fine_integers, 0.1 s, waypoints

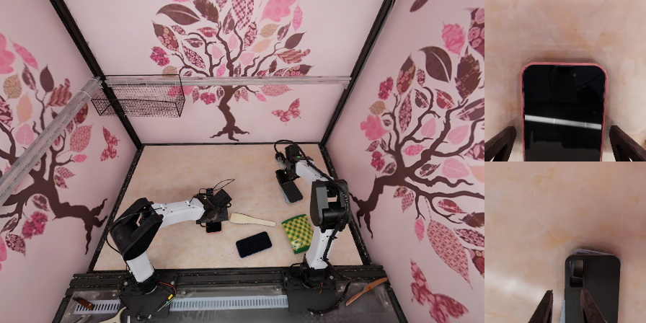R 432 -262 71, 34 12 -93, 33 -94 0, 25. L 269 83 14, 34 5 -94, 11 -99 -1, 92. Camera -127 -41 893, 64 -2 -77, -3 -100 0
43201,-26197,7084,-29858,-5119,-5593,2516,26892,8336,1372,-30609,-1688,-5428,9196

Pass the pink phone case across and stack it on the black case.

43270,-26190,7057,-29864,-5104,-5594,2546,27142,8539,533,-30591,-1616,-5134,9244
